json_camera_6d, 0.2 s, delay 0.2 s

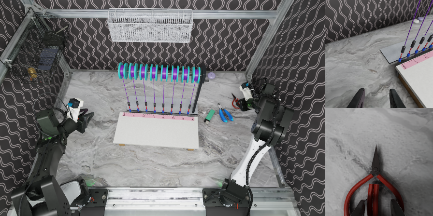R 442 -28 1107, -21 -5 98, 95 -24 20, 31. L -327 21 868, 45 -47 76, 87 42 -26, 32. Camera 921, 1 -55 -83
{"right": {"position": [0.442, -0.028, 1.107], "rotation": [-0.222, -0.970, -0.101, 0.951, -0.238, 0.195], "gripper": 0.031}, "left": {"position": [-0.327, 0.021, 0.868], "rotation": [0.195, -0.777, -0.599, 0.872, 0.417, -0.257], "gripper": 0.032}}

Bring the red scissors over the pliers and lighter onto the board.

{"right": {"position": [0.439, -0.025, 1.109], "rotation": [-0.224, -0.969, -0.101, 0.950, -0.240, 0.198], "gripper": 0.007}, "left": {"position": [-0.327, 0.021, 0.868], "rotation": [0.194, -0.776, -0.599, 0.871, 0.417, -0.258], "gripper": 0.032}}
